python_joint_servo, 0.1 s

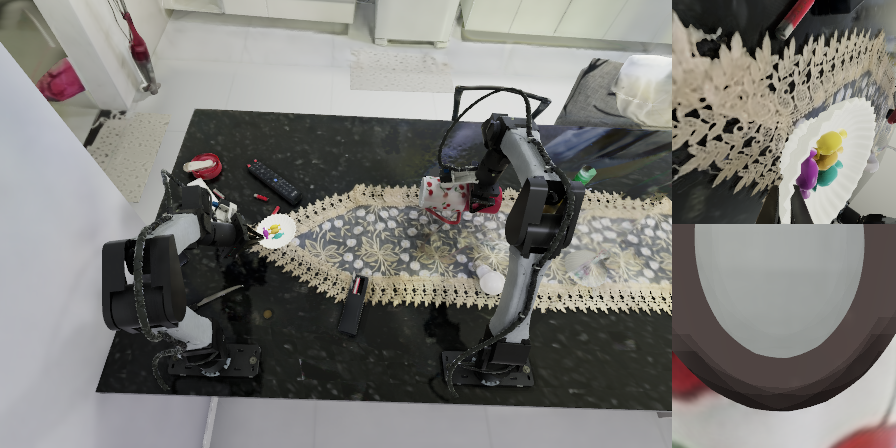R joints -3 127 113 -77 -3 -87, 425 -324 83, -2 5 -100, 99 -11 -2, 77. L joints 10 86 41 -29 44 -25, 289 242 63, 32 -65 -69, 34 -60 73, 9. Camera -176 44 892, 53 0 -85, 3 -100 2
right.servo_j([-0.048, 2.216, 1.972, -1.348, -0.048, -1.511])
right.gripper.move(0.077)
left.servo_j([0.172, 1.497, 0.719, -0.506, 0.770, -0.439])
left.gripper.move(0.009)

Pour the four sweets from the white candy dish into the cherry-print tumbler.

right.servo_j([-0.049, 2.211, 1.975, -1.348, -0.061, -1.512])
right.gripper.move(0.036)
left.servo_j([0.176, 1.498, 0.718, -0.498, 0.788, -0.431])
left.gripper.move(0.000)
